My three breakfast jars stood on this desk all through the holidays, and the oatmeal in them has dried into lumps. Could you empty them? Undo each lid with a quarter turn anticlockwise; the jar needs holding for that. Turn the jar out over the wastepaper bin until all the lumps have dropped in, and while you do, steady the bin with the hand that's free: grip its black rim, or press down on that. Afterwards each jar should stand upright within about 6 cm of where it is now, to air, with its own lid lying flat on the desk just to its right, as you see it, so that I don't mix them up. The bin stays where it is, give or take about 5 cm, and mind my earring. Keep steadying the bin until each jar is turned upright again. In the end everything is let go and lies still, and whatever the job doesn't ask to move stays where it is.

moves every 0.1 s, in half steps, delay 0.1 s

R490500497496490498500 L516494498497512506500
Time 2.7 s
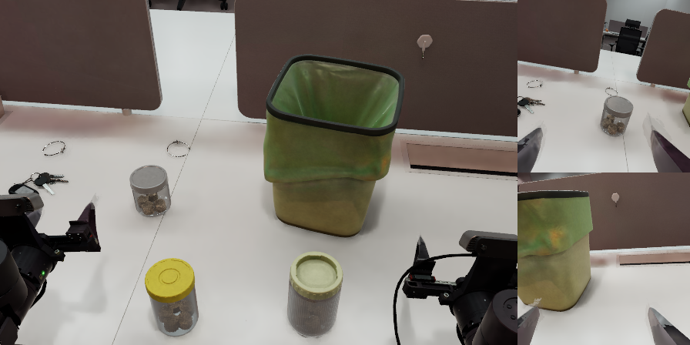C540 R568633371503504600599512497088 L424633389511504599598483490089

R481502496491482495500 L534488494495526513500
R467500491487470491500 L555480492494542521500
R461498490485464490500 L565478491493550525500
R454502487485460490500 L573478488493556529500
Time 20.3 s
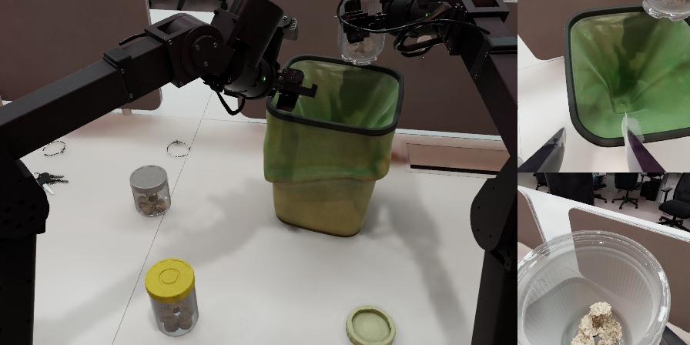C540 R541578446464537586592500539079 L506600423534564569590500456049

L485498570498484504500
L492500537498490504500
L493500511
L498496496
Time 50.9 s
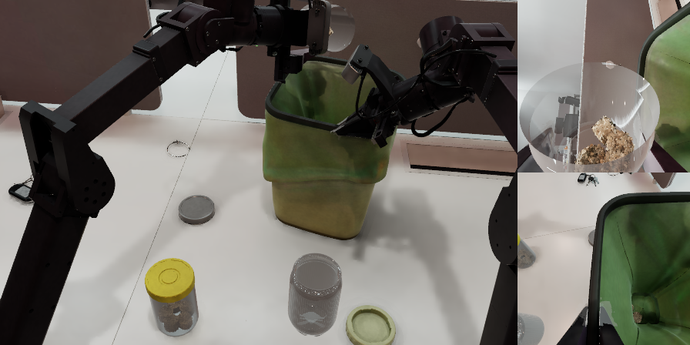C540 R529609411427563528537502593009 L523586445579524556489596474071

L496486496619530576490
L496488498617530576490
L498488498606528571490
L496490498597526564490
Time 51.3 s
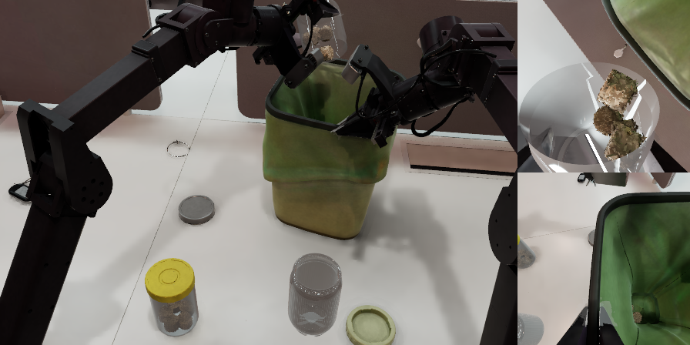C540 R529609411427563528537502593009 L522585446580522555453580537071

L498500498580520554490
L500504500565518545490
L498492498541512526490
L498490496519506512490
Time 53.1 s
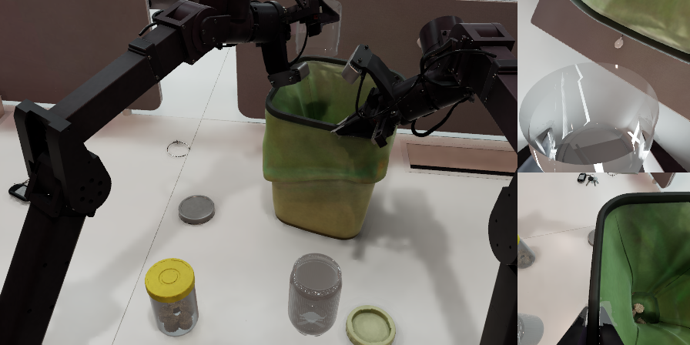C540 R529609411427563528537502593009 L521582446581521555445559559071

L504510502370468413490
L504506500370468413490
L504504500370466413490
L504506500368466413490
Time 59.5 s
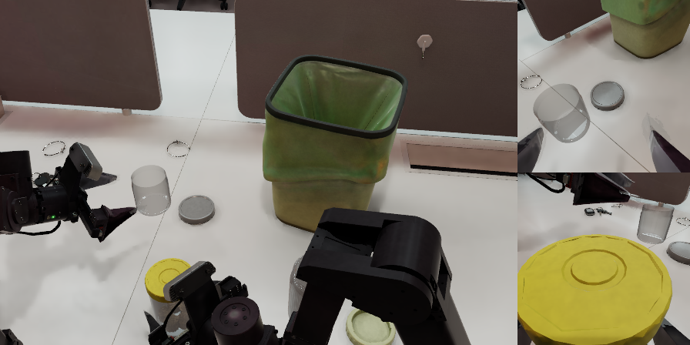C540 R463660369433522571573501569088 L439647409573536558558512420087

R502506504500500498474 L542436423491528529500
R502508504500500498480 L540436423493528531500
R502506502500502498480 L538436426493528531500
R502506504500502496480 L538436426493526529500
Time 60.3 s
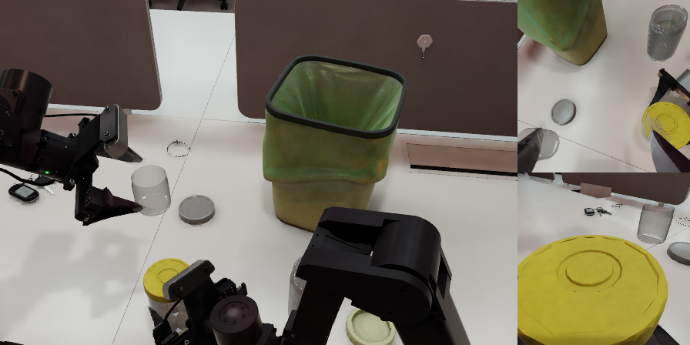C540 R463660369433522571573501569070 L454619384572563529519523404087

R502494500 L514478464496514515500
R502482500 L511490473497516508500
R508462497504488496490 L514494476498520504500
R510442495508472497490 L517490474500524502500
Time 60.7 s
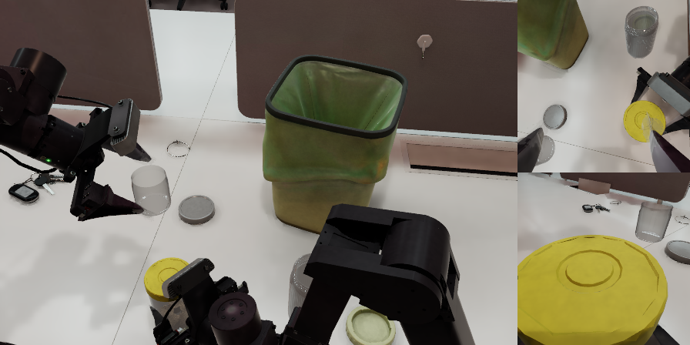C540 R464660369434524571573500568070 L457613377569569520506523403087

R509424493512456497490 L521486470502530500500
R513420489513450495490 L524484465500532500500
R514420484513442493490 L524482463500534500500
R516424482515438492490 L524482461500534500500
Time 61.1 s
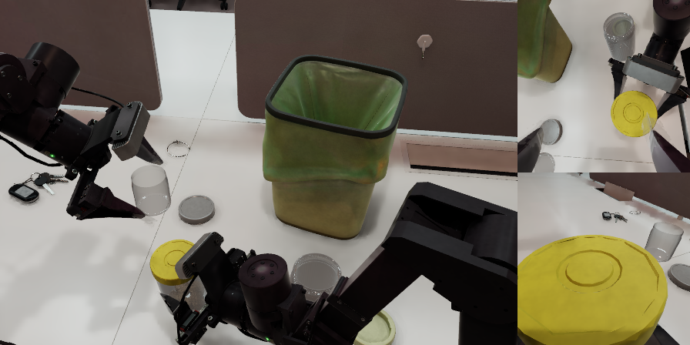C540 R468648370420526554554492584070 L460611373570571508487524404087

R518428482515434492490 L524484461500534500500
R520430482517432494490 L524484463500532500500
R522436484518432498490 L522484465500530500500
R524442483516434498490 L520484466500530498500
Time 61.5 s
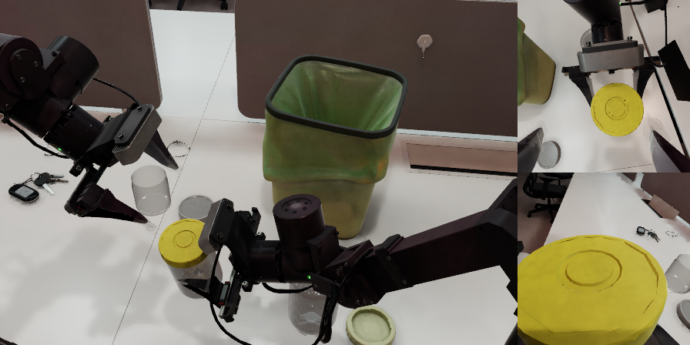C540 R472638369409529528524485596070 L464609368570571496470525408087

R522448482514442501490 L519484468498526498500
R522452482514450502490 L515486472498522498500
R512470485510468503490 L510490479498512500500
R503482488505482506490 L505494487498506500500
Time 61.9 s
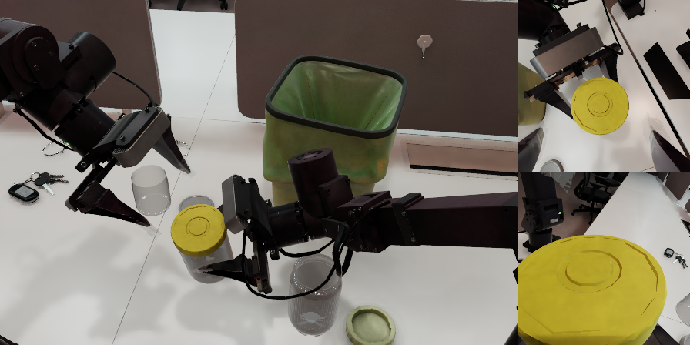C540 R477630368405531498491478597070 L467607364569571486456526414087

R497488490503490506490 L501496492
R495484494503494506490 L499498494
R496484496505494506490 L499498494
R496482496505496506490 L499498494
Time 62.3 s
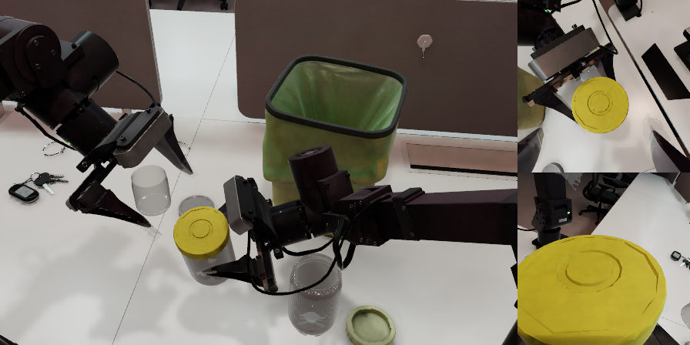C540 R478630367405531493485477596070 L467607363568572485454526415087

R496486496503496506490 L499498494
R496490498 L500498496
R498492498
hold
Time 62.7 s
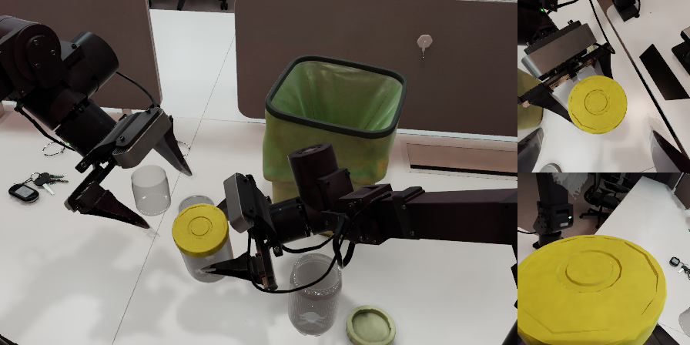C540 R477628367405529492484475596070 L467606363568572484453525415087

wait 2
L514512499
L526524497
L538538498
L542546500
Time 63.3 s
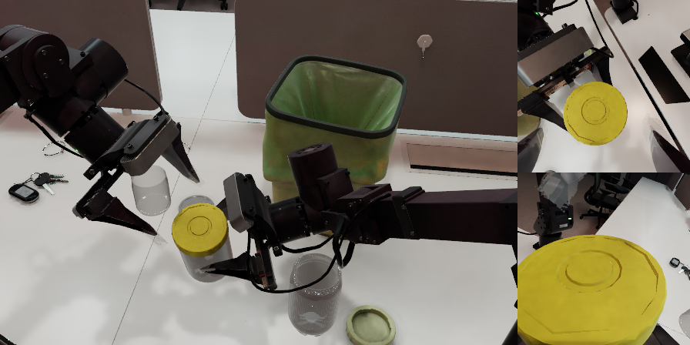C540 R477628367405529492484475596070 L469608362568571482452525416087

L537544504
L531536507502494500500
L519524508
L513516507
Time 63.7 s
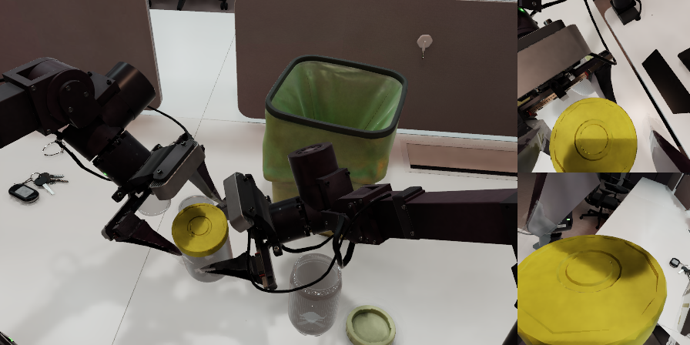C540 R477628367405529492484475596070 L477616360569570481452524416087

L505510508502496502465
L501506506502498504465
L499506506502498504477
L499506508502498504479
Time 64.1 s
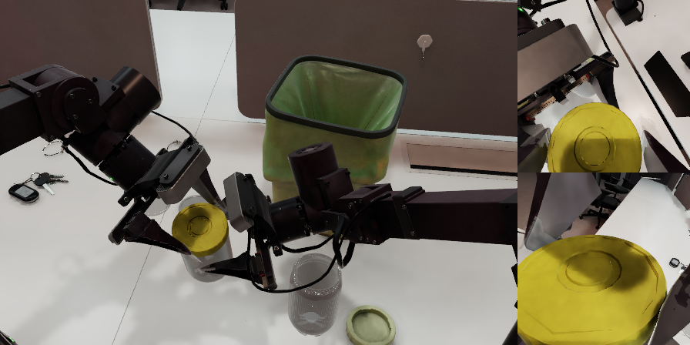C540 R477628367405529492484475596070 L478617360569570482453525415074

L499506506502498504479
L499506506502498504479
R500500500500508502490 L499506508502488500490
R500500502500516504490 L499504508502480498490
R499498506501532510490 L499502510501466494490
R499496510503544512490 L499500514501456492490
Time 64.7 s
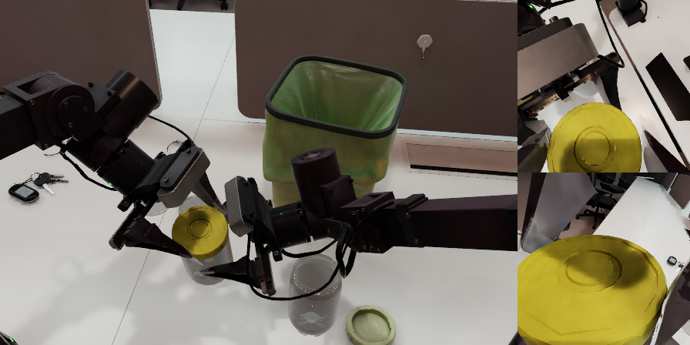C540 R477628366404528497490475596070 L478618359571569485458525413074

R500494516501550514490 L500498518501448490490
R500492518501550514490 L500496522501446488490
R502494516501550514490 L500498520499448488490
R504492516502550516490 L500496518499448488490
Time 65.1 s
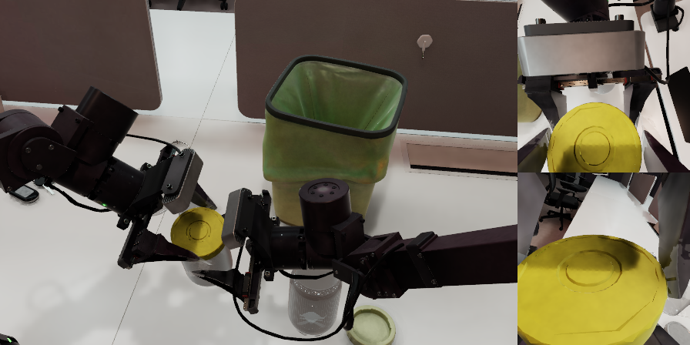C540 R477628366405521523517474595070 L479618359576564506484527405074

R504492516502550516490 L500496518499448486490
R504490516504550516490 L500494518499448486490
R506490515503544514490 L502492516499456488490
R505488513503534512490 L501490514499466490490
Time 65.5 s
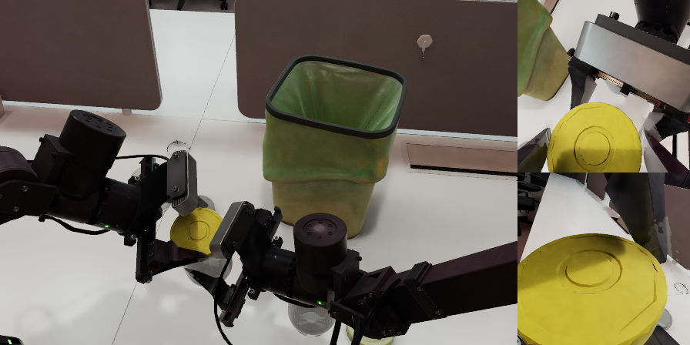C540 R477629367413515546542474587070 L479618360576560525511527404074

R505490510503518510490 L501484506499480492490
R503492506503508506490 L500476502499490494490
R503496506500506504490 L498472498
R505500506 L495470494
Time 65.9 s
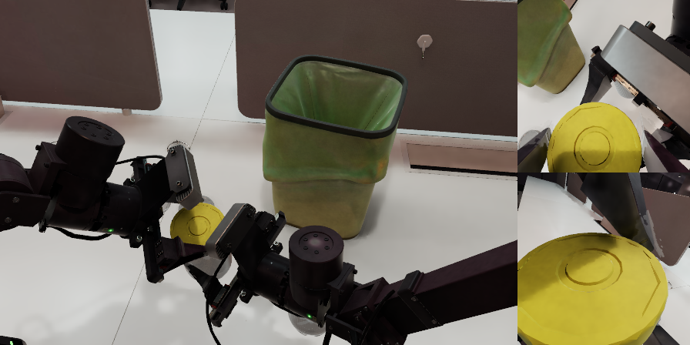C540 R478627367419510557554476581070 L480616360573558536525526407074

R505502506 L481478494
R505502506 L469486493
R505504506 L477492494
R502504504 L494494497
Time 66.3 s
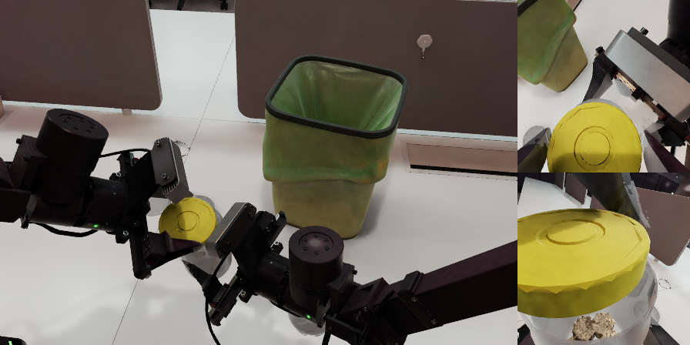C540 R478627368419509558555476580070 L476613359573557537527525407074

hold
L502496500
L502494500
L502494500
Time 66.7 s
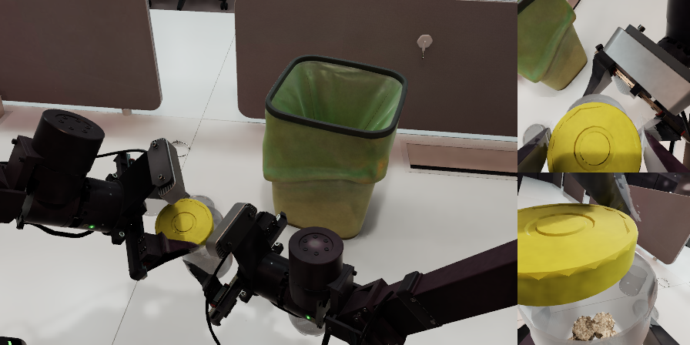C540 R478627368420510559556476580070 L476613359573558537527525407074

L502494500
L500494502
L500496502
hold
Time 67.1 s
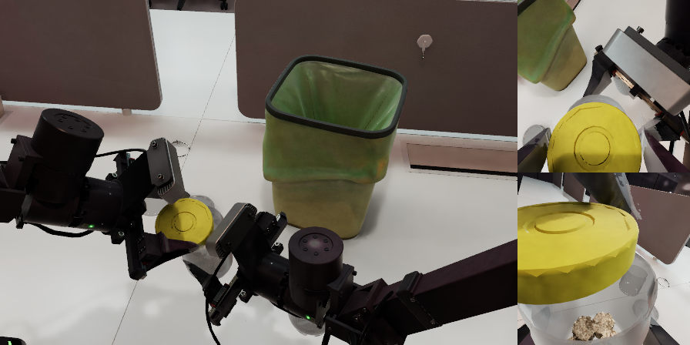C540 R478627368420510559556476580070 L476613359573557536526525407074

hold
hold
hold
R505500506 L477500494
R509500511 L454500487
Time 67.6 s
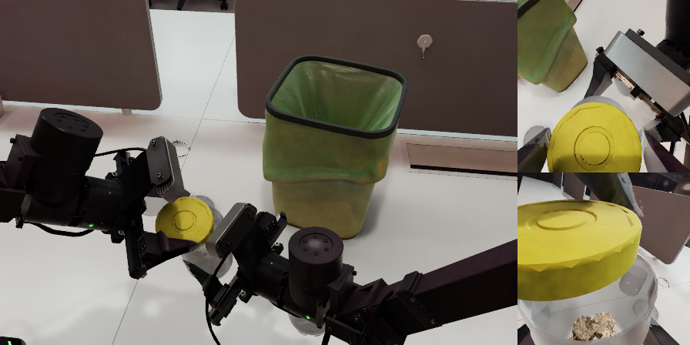C540 R478627368420510559556476580070 L475612359574556537527526407074

R523500528 L436508481
R532500539 L431520477499502506490
R541476548500500500490 L454538483495502507490
R543454550498502500490 L481554488490502505490
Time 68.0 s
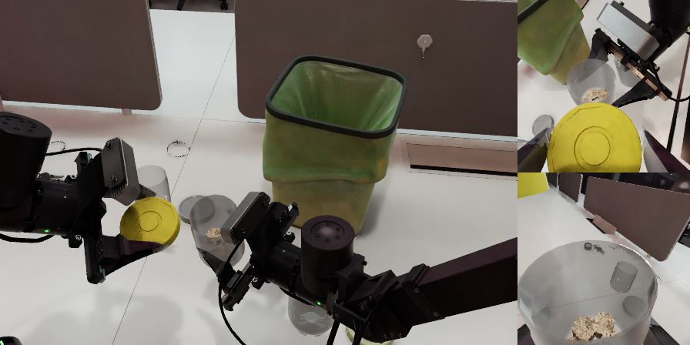C540 R482628374421510560557477579070 L465611357575554539528527408074

R546430555496504500490 L506568497488500503490
R550426557492506499490 L520568502488498501490
R552420557490508499490 L533570509488494501490
R554420557488510499490 L538572514488490501490
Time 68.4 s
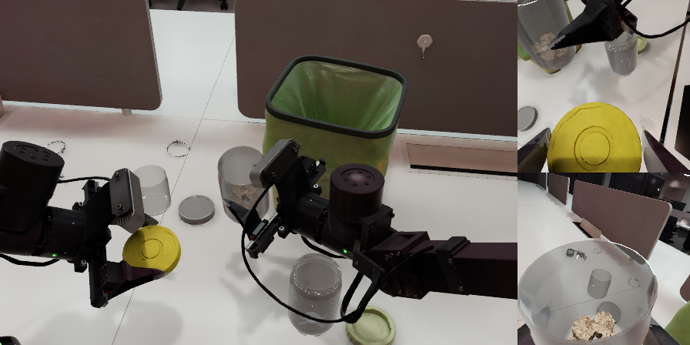C540 R493613387424509565562479576070 L466623355573559534526521406074

R557420560486510501490 L542576518488490499490
R559420562486510501490 L546576519488490499490
R559424564486510501490 L548576519488490499490
R560430568486510501490 L550576519488490499490
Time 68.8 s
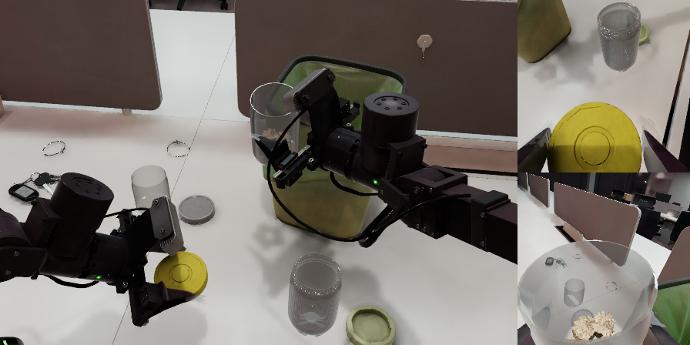C540 R505596400430511571569484571070 L474638358571563531529514405074

R560446574484510502490 L550576517488490497490
R563456580484510502490 L550574517490490497490
R565470584486510501490 L546572517490490497490
R565476586486510503490 L544570517492490497490
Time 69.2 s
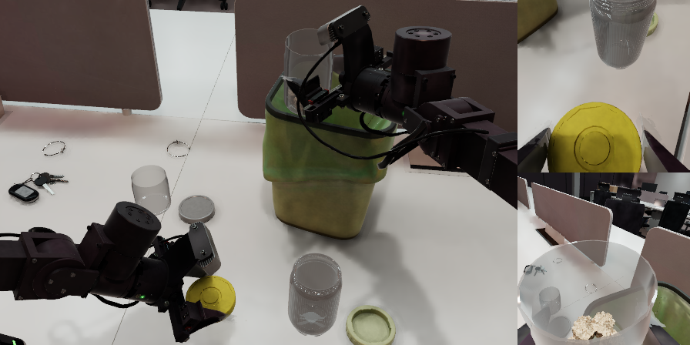C540 R517584416436515576575490565070 L483654360569566528533506406074

R563482586486510503490 L538566514494492497490
R561486584486510503490 L534564513494492499490
R559490580488510503490 L519554510496494498490
R556490576488510503490 L507546505
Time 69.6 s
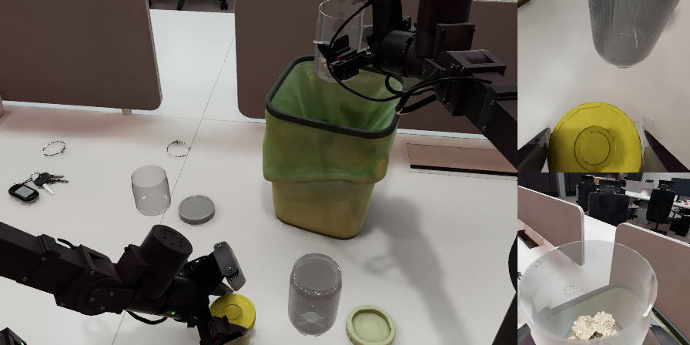C540 R530580434443519580581496559070 L490667362568568527536501407074

R549492563490508503490 L498532504502496498514
R542494552490506503490 L498524502500498500514
R521498526492500503490 L498512502500498500512
R505500506 L496508500
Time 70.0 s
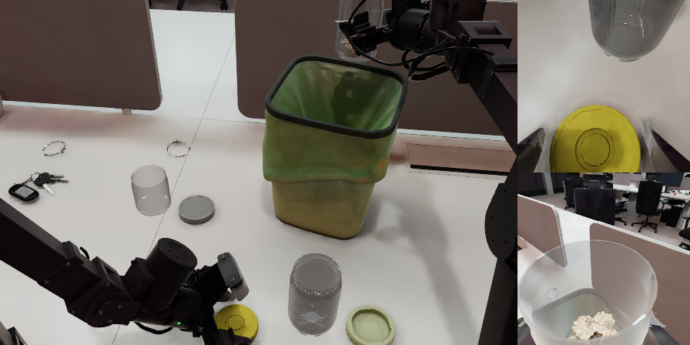C540 R540579447448522582585500553070 L491672362569567528537501407086

R495498494 L494506501
R495496494 L494506499
R498496496 L494508499
R498496496 L494506499
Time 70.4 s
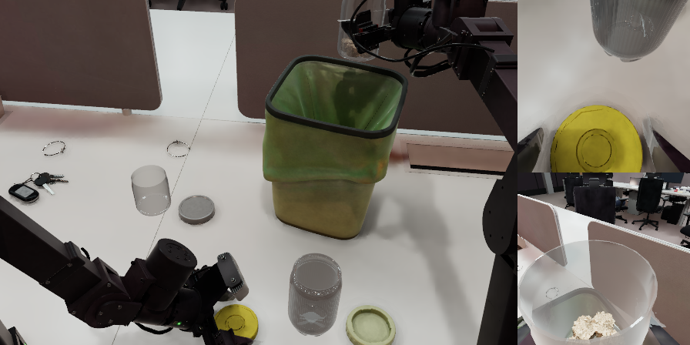C540 R540579447447523582584501554070 L491672362569567528537501407087

R498498496 L496504500
hold
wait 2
L498490500
L496480498
